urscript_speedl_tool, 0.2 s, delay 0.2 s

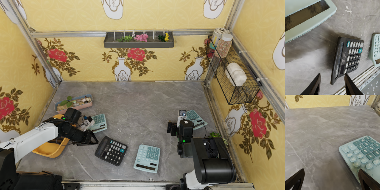R 186 797 490, 1 48 88, 100 4 -3, 93. L -280 780 366, 51 86 5, 85 -50 -15, 42. Camera 859, -2 75 67, 100 3 0

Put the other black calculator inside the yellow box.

speedl(in_tool([0.000, 0.000, 0.000, 0.00, 0.00, 0.00]), a=5) # right
rq_move(0) # right
speedl(in_tool([0.003, 0.000, 0.001, 0.02, 0.01, 0.02]), a=5) # left
rq_move(138) # left
